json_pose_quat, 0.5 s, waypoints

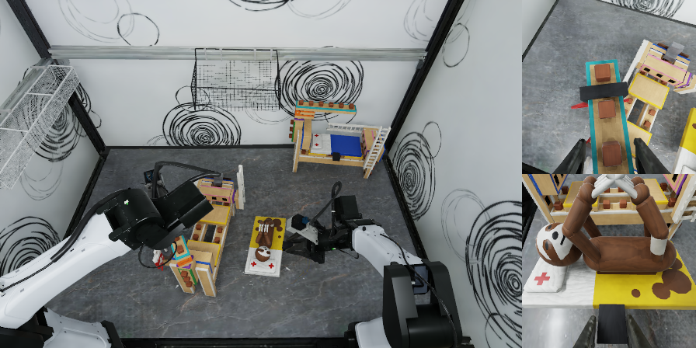R 255 -148 116, 13 83 -55, 98 -17 -2, 24. L 240 155 286, 62 20 -76, 32 -95 1, 44. Camera -131 -49 897, 64 -2 -77, -1 -100 1
{"right": {"position": [0.255, -0.148, 0.116], "rotation": [0.314, -0.677, -0.561, -0.357], "gripper": 0.024}, "left": {"position": [0.240, 0.155, 0.286], "rotation": [0.050, -0.926, -0.154, -0.341], "gripper": 0.044}}

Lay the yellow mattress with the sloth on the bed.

{"right": {"position": [0.262, -0.130, 0.140], "rotation": [0.335, -0.649, -0.558, -0.394], "gripper": 0.000}, "left": {"rotation": [0.050, -0.926, -0.155, -0.341]}}
